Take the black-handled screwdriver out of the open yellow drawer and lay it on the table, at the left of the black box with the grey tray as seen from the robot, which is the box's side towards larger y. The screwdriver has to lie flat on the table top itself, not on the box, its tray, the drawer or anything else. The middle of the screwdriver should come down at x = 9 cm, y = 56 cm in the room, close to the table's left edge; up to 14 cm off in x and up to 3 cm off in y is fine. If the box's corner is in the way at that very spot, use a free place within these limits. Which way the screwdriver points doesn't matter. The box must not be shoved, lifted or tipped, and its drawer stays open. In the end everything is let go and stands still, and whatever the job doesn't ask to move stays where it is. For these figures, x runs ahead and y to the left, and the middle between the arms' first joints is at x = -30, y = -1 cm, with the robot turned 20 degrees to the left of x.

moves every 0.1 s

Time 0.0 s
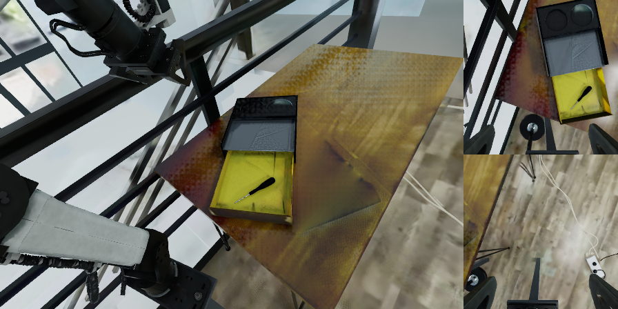C546 R619544279517589543593501463094 L458544349517589543592501461094

L511510496500503500460
L523519493499506500460
L538533488499512500473
L546536487502515499493
L548539488504517499500
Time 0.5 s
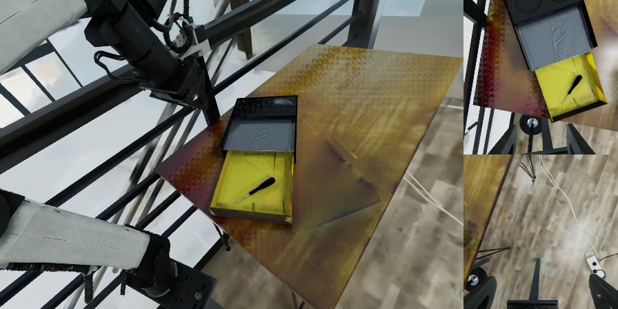C546 R619544279517589543593501463094 L471559342523592531584498445049

L549540492505518499500
L548542496506519498500
L548544497506520498500
L547547498505520497500
L548550499505522497500
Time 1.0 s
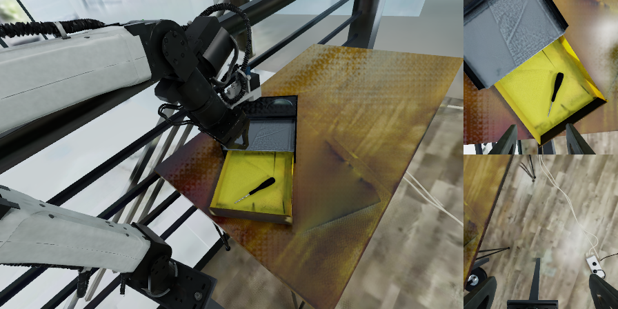C546 R619544279517589543593501463094 L489581335528593522566498425049

L543551501504520498500
L539547501504519497500
L532536503504515495500
L526528504504512494500
L519514505504508494500
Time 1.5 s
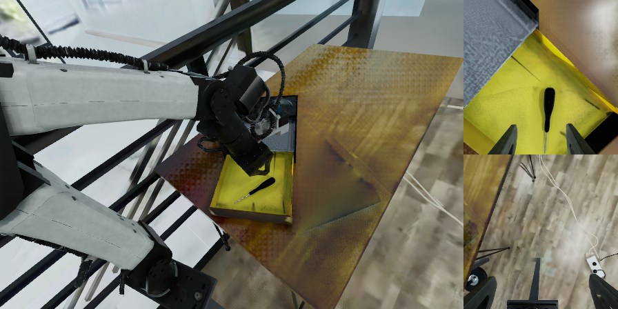C546 R619544279517589543593501463094 L498600334530594517551500414049

L515504504503506495500
L511498502502504496500
L509498500500503497500
L507499499500503497500
L506499499500503498500
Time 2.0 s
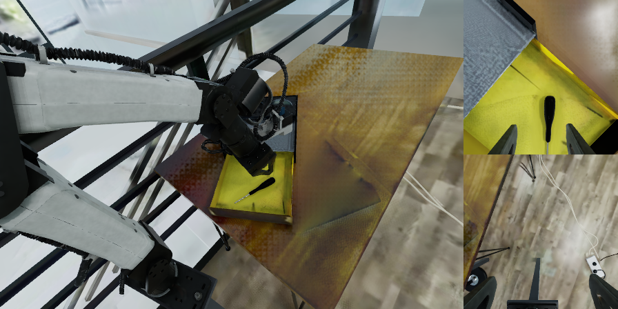C546 R619544279517589543593501463094 L500600335533593519549501413049

L505499499500502498500
L503500499
L502500499
hold
hold
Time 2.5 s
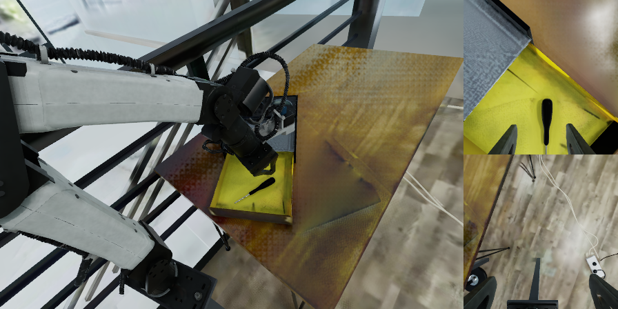C546 R619544279517589543593501463094 L501600334534592518548500412049

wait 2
L500508498
L500515495500501500500
L499526494
L498532494
L500529497
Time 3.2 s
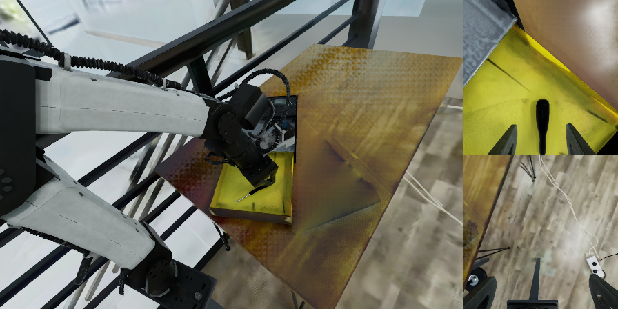C546 R619544279517589543593501463094 L500607332534593517546499411049

L502523500501500499500
L504515503
L504511503
L502507502
L501506501
